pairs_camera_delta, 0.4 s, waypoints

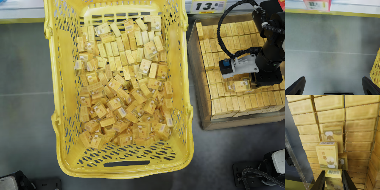R 304 -39 895, -3 44 90, -3 -90 44, 29. L -400 -60 736, -4 -18 98, 100 -10 2, 94. Camera 985, 0 -28 -96

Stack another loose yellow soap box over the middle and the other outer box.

R: position x=-3 y=+7 z=-2 rotation rx=-0.3 ry=-0.2 rz=+1.4 grip=+23 | L: position x=+0 y=+0 z=+0
